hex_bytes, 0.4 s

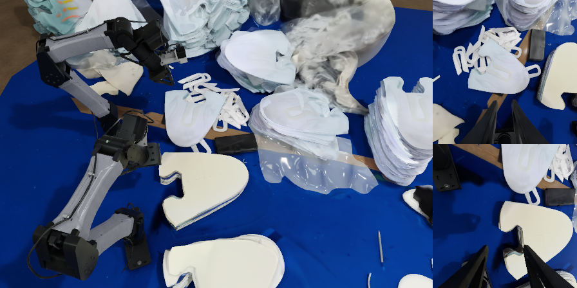R -210 776 481, 13 89 44, 98 -18 8, 59. L -164 704 773, 46 88 12, 26 0 -97, 25. Camera 960, 1 82 57, 100 -1 0

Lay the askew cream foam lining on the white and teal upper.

8038037FC8078037FF592800800800800800800B66
